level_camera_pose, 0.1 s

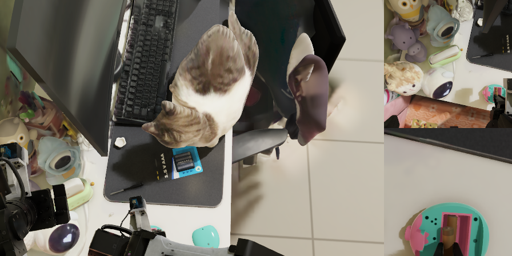R -105 1063 220, -2 92 38, 99 -5 16, 10. L -286 794 237, -7 88 47, 99 -2 17, 95. Camera 1101, 0 90 44, 100 0 0
R474766305498592538599495516010 L428698309493588547599498517095

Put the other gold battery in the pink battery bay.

R474762306496591541599498514006
